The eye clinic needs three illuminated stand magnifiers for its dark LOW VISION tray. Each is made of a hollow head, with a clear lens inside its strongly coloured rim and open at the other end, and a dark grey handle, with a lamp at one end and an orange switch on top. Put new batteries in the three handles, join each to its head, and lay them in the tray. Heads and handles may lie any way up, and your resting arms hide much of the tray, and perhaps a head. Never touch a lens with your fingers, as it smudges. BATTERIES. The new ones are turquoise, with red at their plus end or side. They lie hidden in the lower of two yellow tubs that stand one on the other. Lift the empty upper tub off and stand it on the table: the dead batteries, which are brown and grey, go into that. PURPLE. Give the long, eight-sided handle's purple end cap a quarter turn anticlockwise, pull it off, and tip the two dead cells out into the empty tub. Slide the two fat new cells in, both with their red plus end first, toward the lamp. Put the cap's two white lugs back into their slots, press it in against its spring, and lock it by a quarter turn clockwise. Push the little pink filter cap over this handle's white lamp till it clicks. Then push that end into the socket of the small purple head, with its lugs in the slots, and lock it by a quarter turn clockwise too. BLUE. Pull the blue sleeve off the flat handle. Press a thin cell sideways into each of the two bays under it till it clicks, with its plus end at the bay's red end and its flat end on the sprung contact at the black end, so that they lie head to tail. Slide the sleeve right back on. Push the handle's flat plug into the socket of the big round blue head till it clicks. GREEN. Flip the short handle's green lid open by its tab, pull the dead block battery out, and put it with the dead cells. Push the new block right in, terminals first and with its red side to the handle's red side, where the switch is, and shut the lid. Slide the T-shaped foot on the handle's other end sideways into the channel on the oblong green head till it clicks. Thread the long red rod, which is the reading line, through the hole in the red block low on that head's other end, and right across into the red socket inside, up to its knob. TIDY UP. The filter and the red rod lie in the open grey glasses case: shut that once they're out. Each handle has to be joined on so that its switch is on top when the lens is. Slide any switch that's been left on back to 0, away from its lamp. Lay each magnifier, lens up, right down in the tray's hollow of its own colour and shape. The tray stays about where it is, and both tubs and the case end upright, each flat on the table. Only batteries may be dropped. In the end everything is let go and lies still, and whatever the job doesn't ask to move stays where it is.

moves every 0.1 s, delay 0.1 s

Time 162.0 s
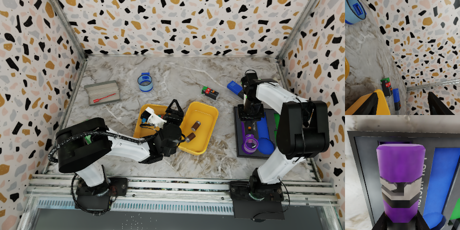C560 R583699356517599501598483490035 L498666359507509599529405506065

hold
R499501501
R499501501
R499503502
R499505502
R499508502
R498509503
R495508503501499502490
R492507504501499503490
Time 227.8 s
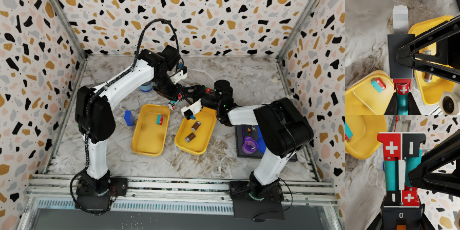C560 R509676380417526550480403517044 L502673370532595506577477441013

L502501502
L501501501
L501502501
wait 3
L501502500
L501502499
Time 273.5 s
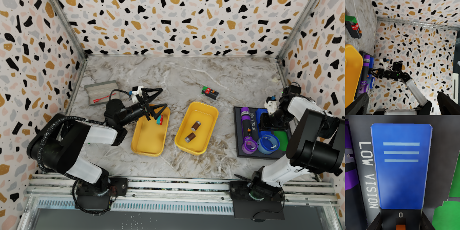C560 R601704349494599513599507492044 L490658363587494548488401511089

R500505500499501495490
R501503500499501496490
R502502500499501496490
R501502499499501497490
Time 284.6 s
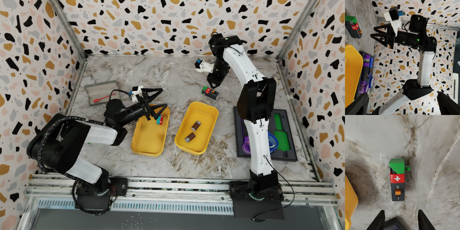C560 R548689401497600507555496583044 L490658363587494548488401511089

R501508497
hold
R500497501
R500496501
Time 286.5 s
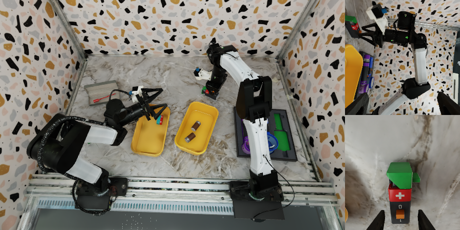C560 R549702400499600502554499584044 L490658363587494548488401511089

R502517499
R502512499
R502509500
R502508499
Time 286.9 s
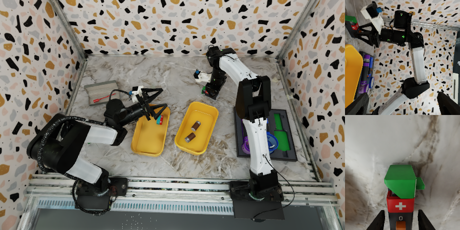C560 R549705399499600501554499584044 L490658363587494548488401511089

R502508499
R502507499
R502506500
R501504500
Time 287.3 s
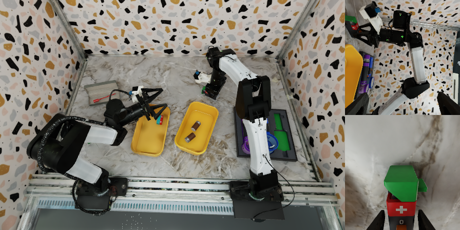C560 R549706399499600501554500584044 L490658363587494548488401511089

R501503500
R501503499
R501502500
hold
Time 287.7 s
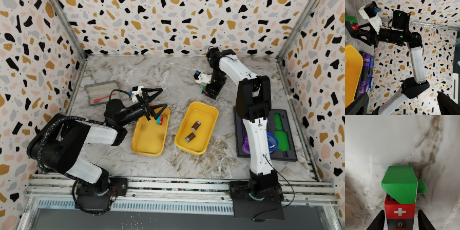C560 R549706399499600501554500584044 L490658363587494548488401511089

hold
hold
hold
hold
R499498500500500500469 L501501498501502504483
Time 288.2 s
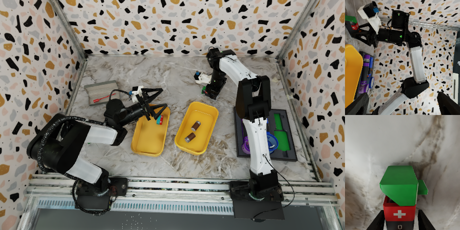C560 R549707399499600500554500584044 L490658363587494548488401511089

R499499500500500500469 L502503497503506507483
R499498500500500500483 L503502495508512513474
R499499500500500500487 L503499494512516517483
R499496500500500500487 L503496492516520520473
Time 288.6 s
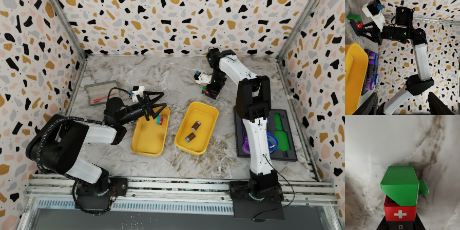C560 R549707399499600500554500584027 L490660363590499543495400509061

R500494501500500500487 L504497488517523522482
R497484499504498499490 L503502486516525523473
R494474497507495498490 L503506484515526524483
R488462489516489495490 L501508482514526524476
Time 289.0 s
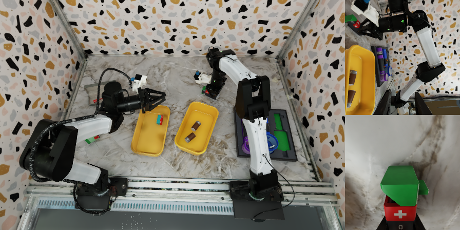C560 R549707399499600500554500584027 L492655363596510526513402487027

R485450482524484492490 L500508480514526524485
R478439476532478489490 L500509478514526524485
R472431483540475490490 L501512476513527525494
R473431487543474490490 L505518474512528528500
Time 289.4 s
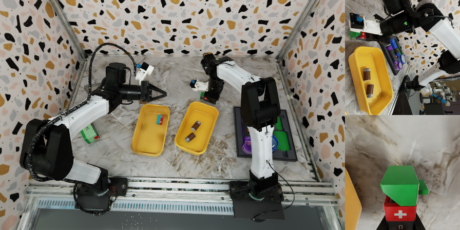C560 R545700387507599511539487591027 L493651362596527509528413460000

R476436487543475490490 L507520472512529530500
R477440487544476489490 L511520470514531533500
R476442484544476489490 L511519471515531534500
R474444482545475490490 L509518473516531535500
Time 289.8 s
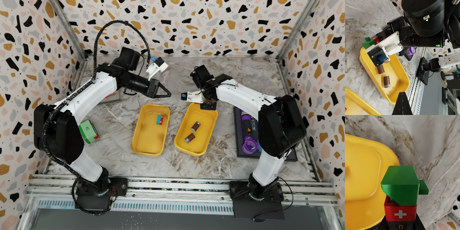C560 R537687375509590544506456589027 L499652360586550494534433435000

R473444482547476491490 L507517474517530536500
R473444481548476492490 L506517477516527533500
R471443479549476493490 L505517479514525531500
R472443478547477495490 L503521482509518524500
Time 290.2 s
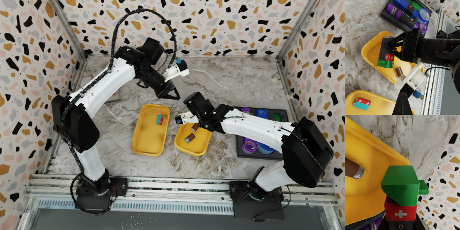C560 R528681362501570571470432567027 L506653356566574487527461412000

R473442477546479498490 L502524485504512519500
R479446484538485501490 L497523487499506513500
R485451490531491505490 L496518490497503509500
R491454500522498508490 L495513491496502506500
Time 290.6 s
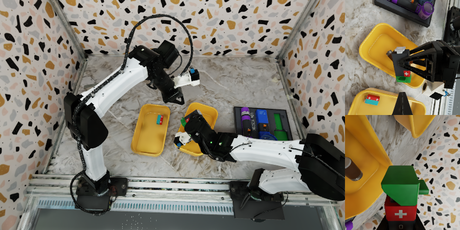C560 R520677351483547587444423531027 L509657353553584488520474406000

R497459504517502510490 L496511491496501505500
R499463505513504511490 L496511490495501505500
R500467504510504512490 L496510490495501505500
R501471503509504512490 L496509490495501505500
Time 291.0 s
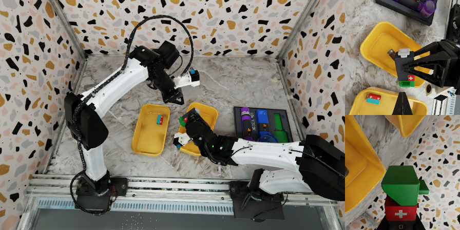C560 R518673351480539590441422521027 L509658354552584489520475405000

R501472503508504511490 L496509490495501504500
R501475503507504510490 L496509490495501504500
R500481502505503508490 L497508492496501503500
R499489502503502506490 L498505495497501502500
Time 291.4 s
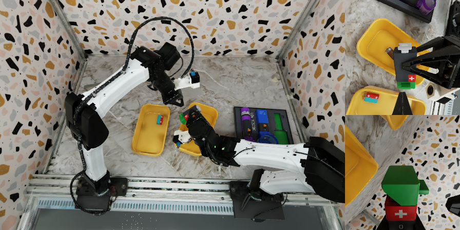C560 R519668352481533592446418518027 L509659352550585486520473406000

R498494501502500504490 L499502498
R498498501
hold
R499502499 L500497501
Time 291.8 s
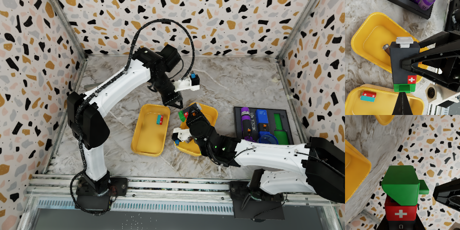C560 R519666352481529594450415516027 L508661351548586484520471406000

R500503499 L500497501
R500503499 L501497501
R500502499 L501497501
L500497501
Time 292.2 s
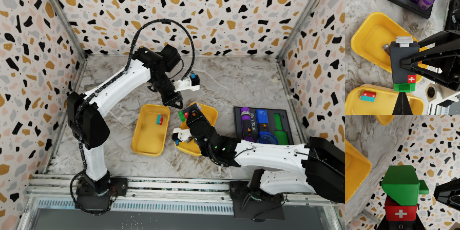C560 R519666352481529594450415516027 L508661351548586484520471406000

L501497501
L501497501
L500497501
L501497501
L501497501
L501498501
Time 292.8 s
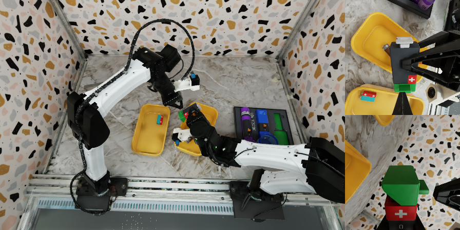C560 R519666352480529594451415516027 L508660351548586484520471406000

hold
hold
hold
hold
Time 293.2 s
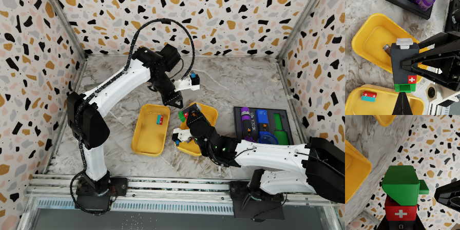C560 R519666352480530593450415516027 L508660351549586484520472406000

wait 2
L504502501501499499500
L507505501502498498500
L509510499
L509515494500498500500
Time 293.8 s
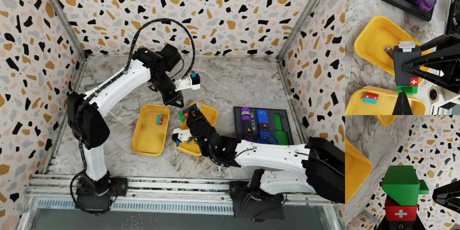C560 R519666352480530593450415516027 L509661352550586485520473406000

L508510492
L505506494500499500500
L499502497
L494501498
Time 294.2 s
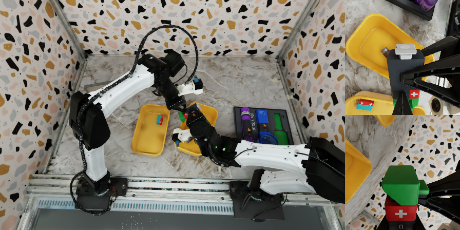C560 R519666352480530593450415516027 L512665350549586484520471406000

L490503496
L487503494501499500500
L485503493
R500498501 L483504492
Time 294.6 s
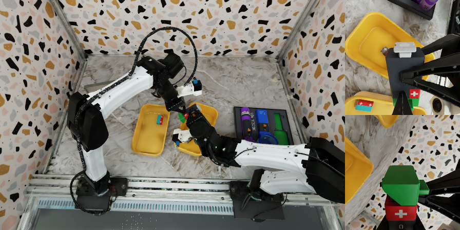C560 R518667352479531593449416517027 L511667350550585485520472406000

R501498502 L480508491500500501500
R501498502 L479510491
R501498502 L482510492
R501498501 L484510492
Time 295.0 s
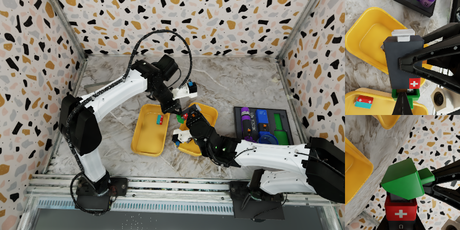C560 R518667352479531593449416516027 L507668348552585486520473406000

R501498501 L484511492
R500497501 L483512491498500503500
R500497502 L484512491498500503500
R500497501 L487509492498500503500
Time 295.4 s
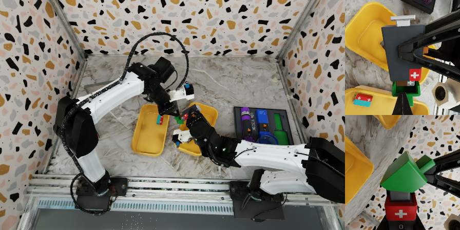C560 R518667352479531593449416517027 L504669347552584486519473406000

R500497501 L488509492498500503500
R499497501 L488509492498499503500
R499498501 L487509490497499503500
R499498501 L489507491497499503500
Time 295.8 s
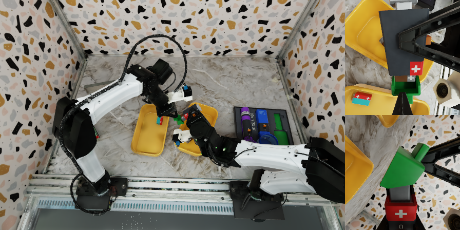C560 R519667352480530593449416516027 L503671347551585486519473406000

L491505493498500503500
L492505494498500503500
L492505494498500503500
L492505494498500503500
L492505494498500503500
L492505494498500503500
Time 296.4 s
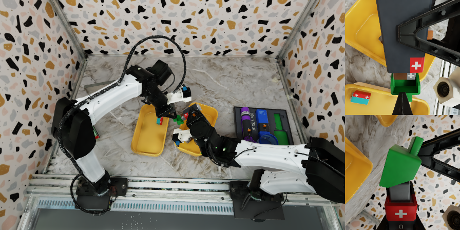C560 R519666352480530593449415516027 L502672346551585486520472406000

L493503495
L496501497
L498500499
hold
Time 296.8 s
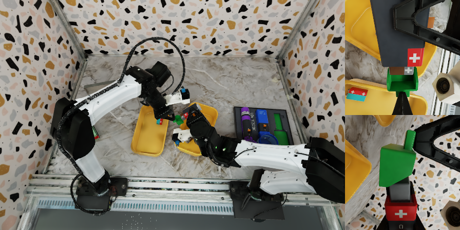C560 R518666352480529593450415516027 L500673345549586484520471407000

hold
L501499502
L501499502
L501499502
L501499502
L501499502
L501499502
L501499502
L501499502
L501499502
L501499501
L501499501
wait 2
L504501501501500499500
L506503501502500499500
L508508500
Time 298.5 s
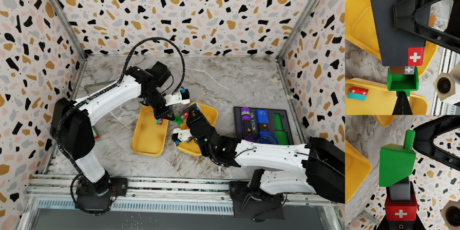C560 R518666352480530593450415516027 L500673345549586485520472406000

L508512498
L506511498
R499497500 L506511496
R498496500 L507511496
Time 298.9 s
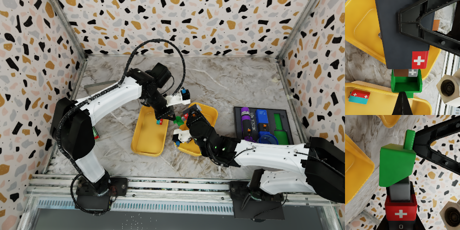C560 R519667352480531593448416517027 L501674346550586486520473406000

R498495500 L507513495
R498495500 L507511495
R498494500501500503490 L507511494498500500500
R498494500501500503490 L507511493
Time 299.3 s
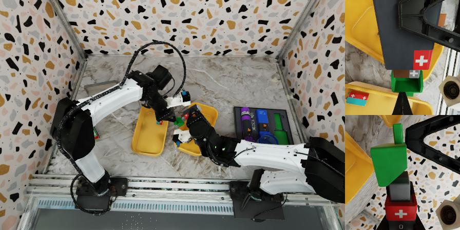C560 R519668352481532593448417518027 L501677345549586487521473406000

R498495500501500503490 L506510493
R498495500 L506508494
R499495500 L506505494
R500497500 L506504494
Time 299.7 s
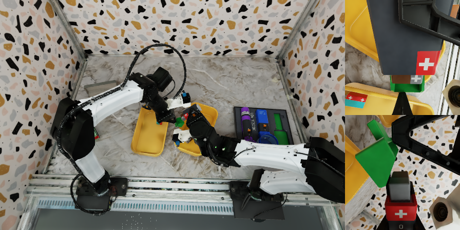C560 R519667352480531593449416517027 L501678345549586487521473406000

L505504494
L505504494
L504503495
L503502495
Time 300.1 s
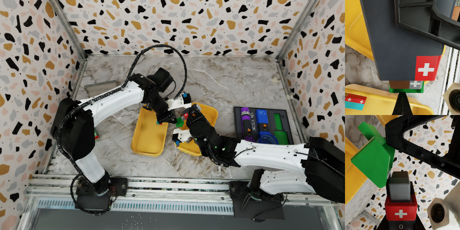C560 R519667352480530593449415517027 L502679344550586487521473406000

L501502497
L500502497
L499502498
L499502498
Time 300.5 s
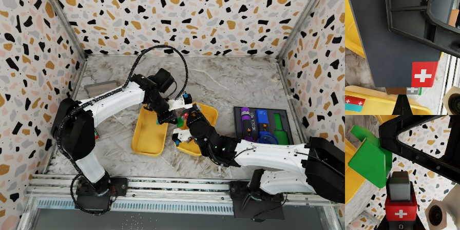C560 R519666352480530593450415517027 L503679344550586487521473406000

L499502498
L499502498
L499502498
L499502498
L499502498
L499502498
L499502498
L499502499
L499502499
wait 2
L497498500499500501500
L494495500498501501500
L496485505500500495516
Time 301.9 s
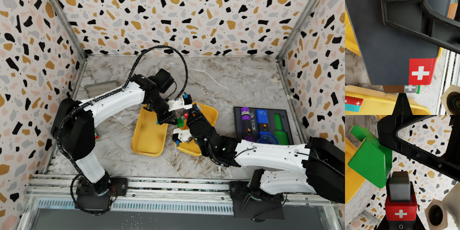C560 R519666352480530593450415517027 L503679343549586485521471406000

L500474513503499489516
R501505500 L509460523511495475537
R501508499499500496490 L514449530517492464525
R501509499499500496490 L514448527520490459519
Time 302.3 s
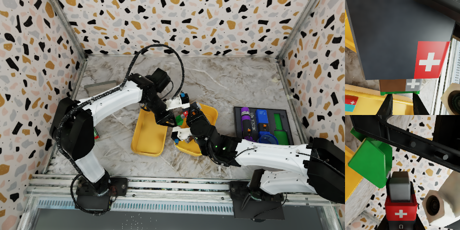C560 R518664353480528594453413516027 L501678343556581482521466409033

R501509499499500496490 L514449524520490459506
R502509499499500496490 L516463519516492469500
R502509499499500496490 L516475515512495479500
R502509499499500496490 L515480514510497487500
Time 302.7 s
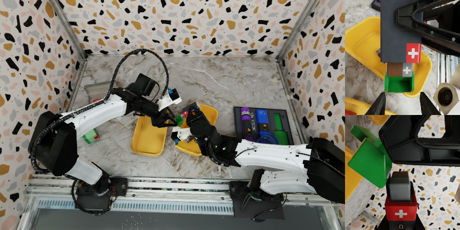C560 R518664352480528594453413516027 L502673344578563494521465409045

R502508499499500496490 L511483511509499492500
R501506499 L509481511510500494500
R501505499 L507482509509500494500
R502505499 L506482509509500495500
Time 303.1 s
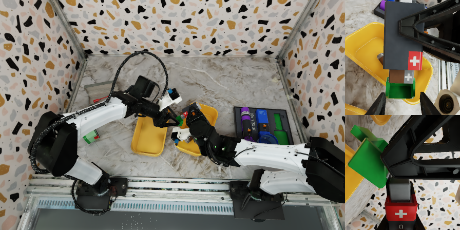C560 R518665352480529594452414516027 L504673345580560496522465409045

R502505499 L506482509509500495500
R502505499 L506482509509500495500
R501504499 L506482509509500495500
L505483509508500495500
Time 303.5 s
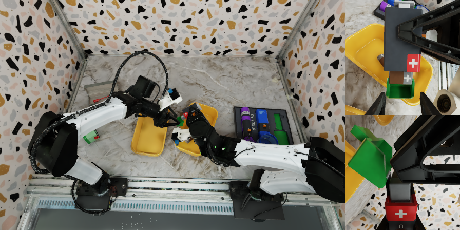C560 R518666352481529594450415517027 L504673345581559497521466409045

L503485507506500496500
L502488505505500497500
L501491503503500498500
L501495503
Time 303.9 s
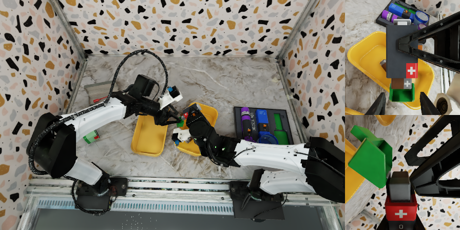C560 R519666352481530594450415517027 L505670346583556499520470407045

L500497502
L500498502
hold
hold
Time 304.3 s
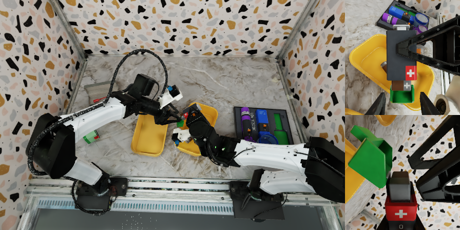C560 R519666352481530594450415517027 L506669347583556500520470407045

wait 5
L500502499
L500502499
hold
hold
hold
L502502501
L504503503501499500500
L506505503
L508507504
L510510503
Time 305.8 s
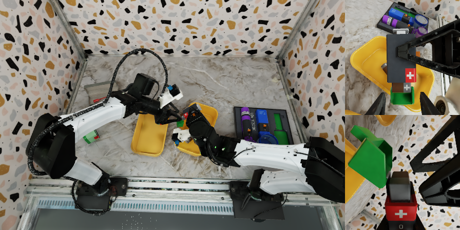C560 R519666352481530594450415517027 L506668347584555500519471406045

L508511503
L506512502499498502500
L505513502499498502500
L503513502499498502500
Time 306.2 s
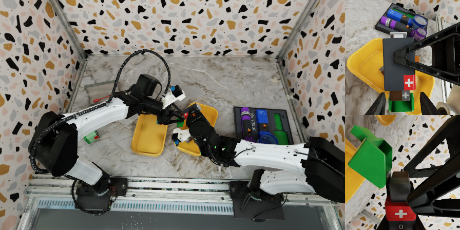C560 R519666352481530594450415517027 L509669347584554499518471406045

L502512502499498502500
L501510502499498502500
L500510501499498502500
L500510501499498502500
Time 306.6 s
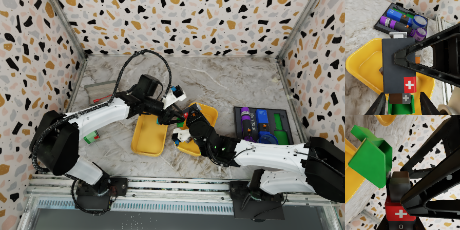C560 R519666352481530594450415517027 L509670347584554499517471406045

L500510501499498502500
L500510501499498502500
L499509500
L499506500
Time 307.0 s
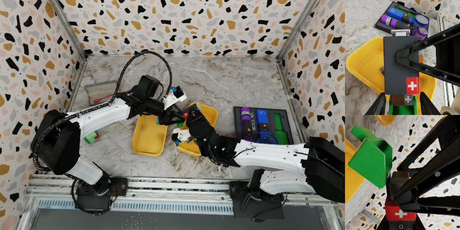C560 R519666352481530594450415517027 L509671347584555500519471406045

L500502500
hold
hold
hold
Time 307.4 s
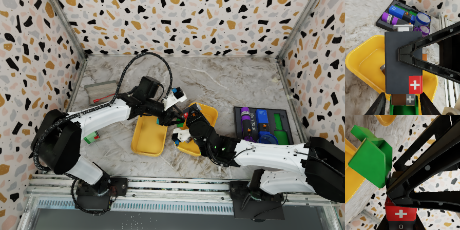C560 R519666352481530594450415517027 L509672347583556500520471406045

hold
L500500499500500501467
R500499501 L500500499500500501467
R501499501 L500500499499500501482
L500500499499500501487
